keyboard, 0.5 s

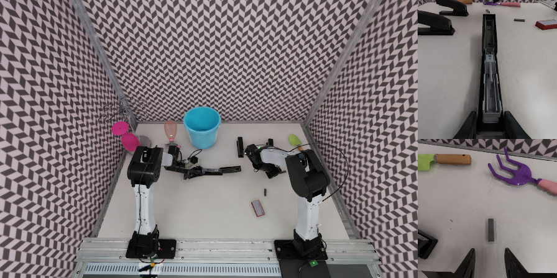R 351 836 477, 73 65 21, 25 2 -97, 35. L -55 872 486, 92 38 -1, -1 -2 -100, 31. Camera 885, -1 77 64, 100 2 0

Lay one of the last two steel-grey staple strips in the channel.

R> x1 L> x12
